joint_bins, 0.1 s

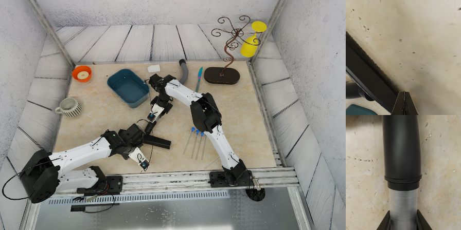R joints 38 141 122 -69 -17 -110, 352 33 27, -16 25 -95, 54 83 13, 31. L joints -51 67 35 -41 -6 91, 155 141 51, 25 -16 -95, -58 76 -29, 0. Camera -171 -10 968, 48 -3 -88, -5 -100 1

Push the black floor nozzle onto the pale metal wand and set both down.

128 128 128 128 128 128 0 128 128 128 128 128 128 0
